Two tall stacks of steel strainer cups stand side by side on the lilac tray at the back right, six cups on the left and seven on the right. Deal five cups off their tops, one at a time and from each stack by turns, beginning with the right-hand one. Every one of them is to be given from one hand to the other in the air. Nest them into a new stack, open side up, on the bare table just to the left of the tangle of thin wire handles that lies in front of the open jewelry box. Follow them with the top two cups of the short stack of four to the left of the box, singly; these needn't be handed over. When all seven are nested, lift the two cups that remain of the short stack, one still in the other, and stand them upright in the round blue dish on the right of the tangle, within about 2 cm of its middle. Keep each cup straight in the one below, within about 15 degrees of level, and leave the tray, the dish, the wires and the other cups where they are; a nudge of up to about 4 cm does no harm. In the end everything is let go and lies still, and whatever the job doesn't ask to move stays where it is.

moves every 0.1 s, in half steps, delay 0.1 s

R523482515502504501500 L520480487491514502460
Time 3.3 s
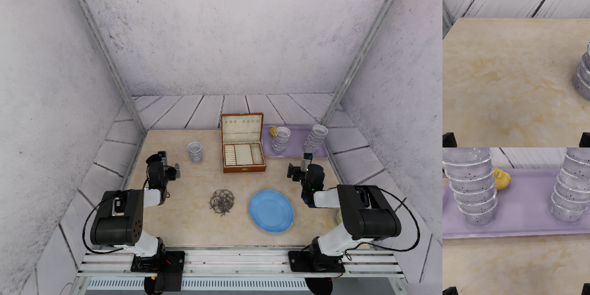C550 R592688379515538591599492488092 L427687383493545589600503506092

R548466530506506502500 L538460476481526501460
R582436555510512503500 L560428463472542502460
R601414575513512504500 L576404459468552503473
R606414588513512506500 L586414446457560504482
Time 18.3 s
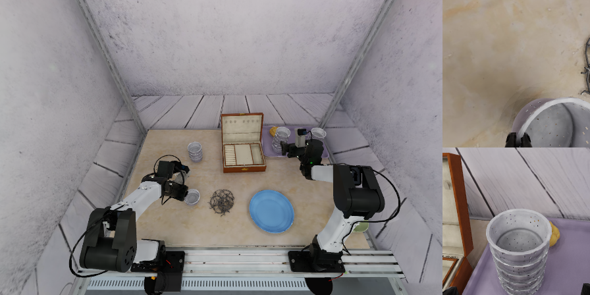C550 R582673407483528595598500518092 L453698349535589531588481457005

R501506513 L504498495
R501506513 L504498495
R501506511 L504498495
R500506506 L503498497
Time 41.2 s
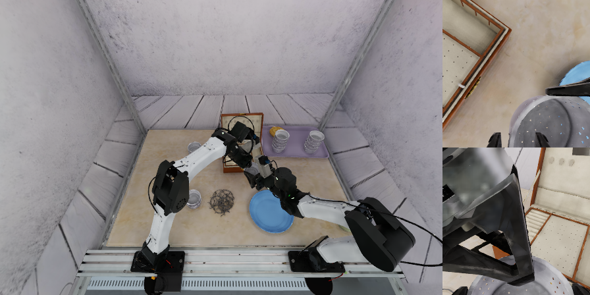C550 R527671364446528579582499557076 L526673369550586513556480420026

hold
hold
hold
hold
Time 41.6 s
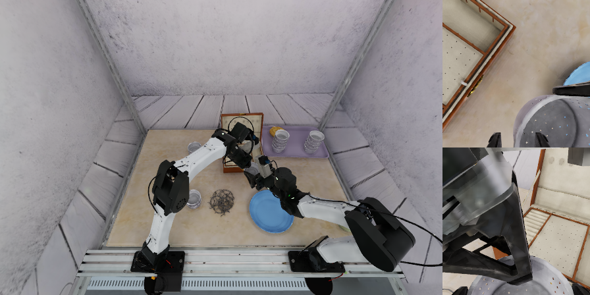C550 R527671364446528579582499557076 L525674370549586514557480420026

hold
L501498498500500500474
L501498498500500500474
L501498498500500500491
L500498500502504501495
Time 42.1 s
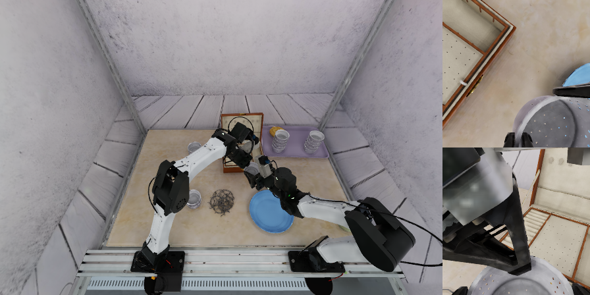C550 R527671364446528579583499556076 L525673370549586514559479422007

L500498500502504501495
L501498498502504501495
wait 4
R502500501500500500517
R502500501500500500517
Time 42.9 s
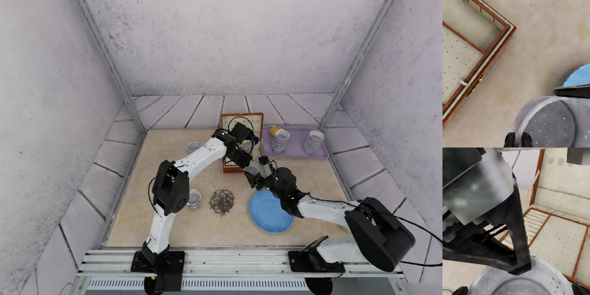C550 R527671364445528579582499557080 L526673370549586514558480421006

R502500501500500500512
hold
L498498501496494499496
L497498503496494499496
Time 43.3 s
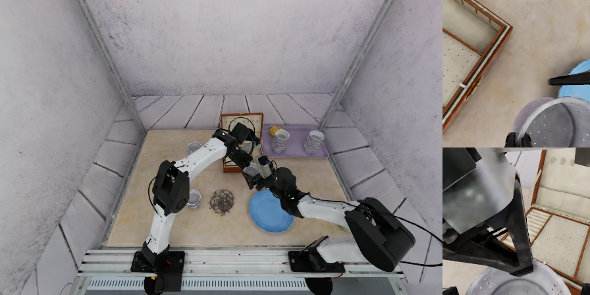C550 R526671364445528579582499557091 L526674369549586513555481419006

R514500481 L483498524497494497496
R528500460 L470498546499494498496
R550504456500502500500 L449498556499494498496
R564508464498506499500 L433502560499494498496
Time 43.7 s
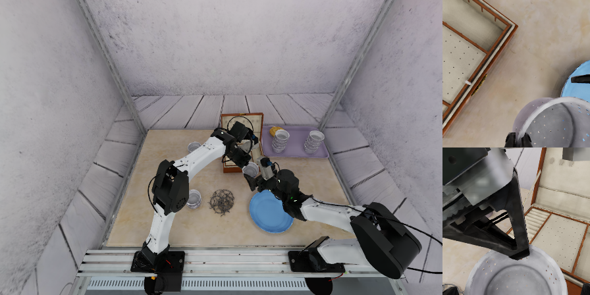C550 R530669360446526580582499557091 L522673374549586515558482420006

R585520514496512499500 L405510512496488499496
R595530552495516496500 L387514466494482498496
R604536580495516496500 L370508430494478498496
R598528586499514498500 L371474434506474493496
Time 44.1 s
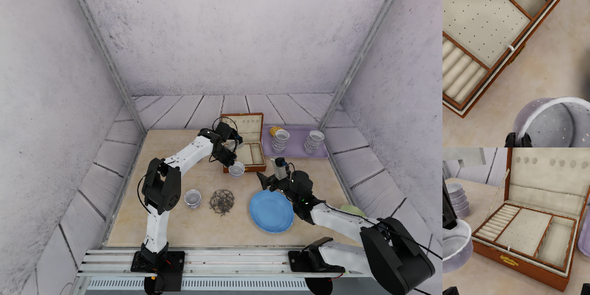C550 R549675366458530585590501544091 L502681370542590512566479428006

R591502595506512500500 L374460452513470489496
R588482600515510500500 L370472454513466491496
R591482605515512500500 L366488451508466494496
R593490605513514499500 L363498446505466495496
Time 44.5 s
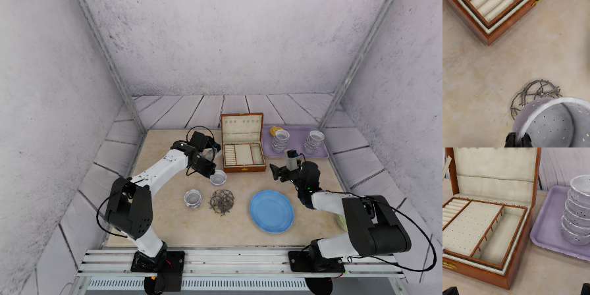C550 R567678381469532590595502532091 L479677359541589522576480438006

R584496613511516499500 L369504448505466497496
R575500623509518496500 L376510446504466499496
R547500620509516496500 L406526457502478499496
R526502612507516498500 L429542463502490499496
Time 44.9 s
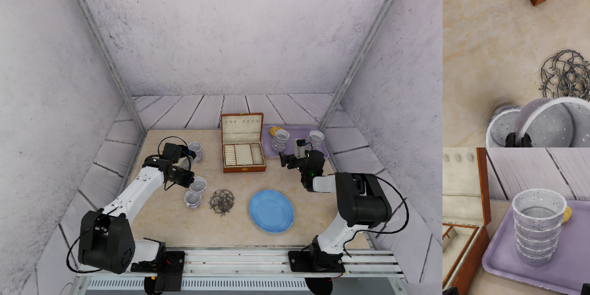C550 R581679399479530593598501522091 L458678351535588531587481455006

R512502574505512497500 L465538477
R502504544502508499500 L490524491503504497496
R499506518 L505500504508506494496
R499510512 L509492507508506494496
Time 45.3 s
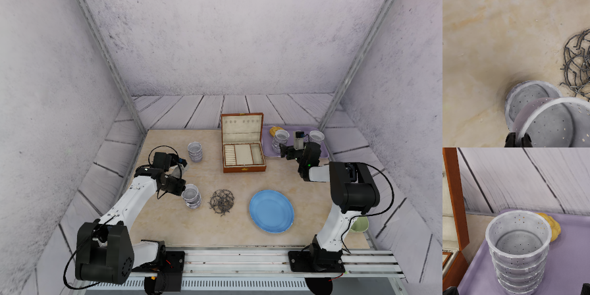C550 R582678408484528595598499517091 L452684348533589530589481458006

R497510512 L507494504506504493496
R497510512 L506496502505502495496
R495510511 L506496502505502495496
R495512509 L504496501504502495496
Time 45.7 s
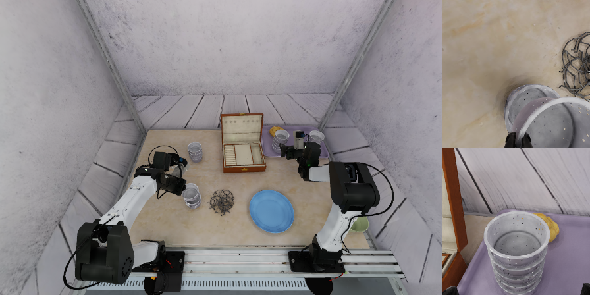C550 R583678408484528595599499517091 L453684348535589531588481456006

R496510507 L504498501
R499504504
hold
R499496502
